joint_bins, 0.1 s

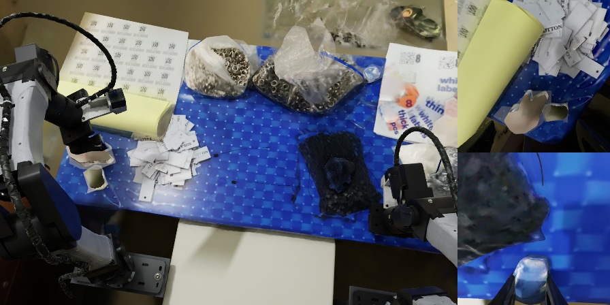R joints 14 74 31 -40 0 13, 192 -265 19, 11 2 -99, 0 -100 -2, 31. L joints 26 93 76 -72 15 86, 280 400 142, 13 -22 -97, -87 -50 0, 85. Camera -15 56 900, 35 6 -93, 14 -99 -1

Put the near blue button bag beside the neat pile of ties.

128 129 128 128 128 128 0 128 128 128 128 128 128 233
